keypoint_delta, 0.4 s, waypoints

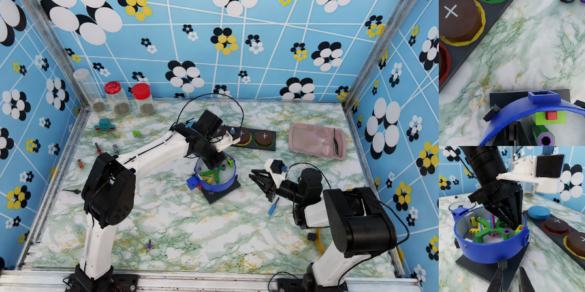R 118 773 415, -85 13 51, 52 0 85, 15. L 7 799 490, 41 88 24, 50 0 -86, 10. Camera 884, 1 83 56, 100 -1 0

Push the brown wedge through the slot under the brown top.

R500500500502500504498500496 L497488495495497518503497500
